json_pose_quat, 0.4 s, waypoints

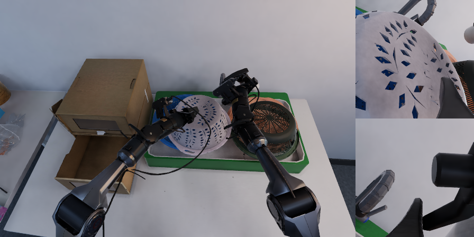R 614 -135 321, 99 -2 -12, 7 -68 73, 67. L 483 32 285, 75 -57 -34, -24 -70 67, 35. Camera -6 -2 889, 60 11 -79, 9 -99 -6
{"right": {"position": [0.614, -0.135, 0.321], "rotation": [0.272, 0.690, 0.291, 0.604], "gripper": 0.067}, "left": {"position": [0.483, 0.032, 0.285], "rotation": [0.382, 0.816, 0.056, 0.431], "gripper": 0.035}}

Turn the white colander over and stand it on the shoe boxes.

{"right": {"rotation": [0.273, 0.690, 0.291, 0.604]}, "left": {"position": [0.417, 0.014, 0.268], "rotation": [0.433, 0.735, 0.261, 0.451], "gripper": 0.034}}
